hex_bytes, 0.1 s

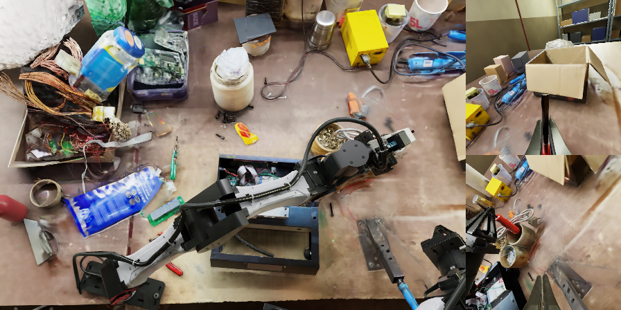R 414 785 146, 20 64 74, 66 48 -58, 0. L 381 815 363, 88 3 47, 46 19 -87, 5. Camera 1019, 0 93 36, 100 0 0

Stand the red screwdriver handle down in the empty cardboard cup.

800800800800800800FFF7B97FE7F57FD7F4802FFF
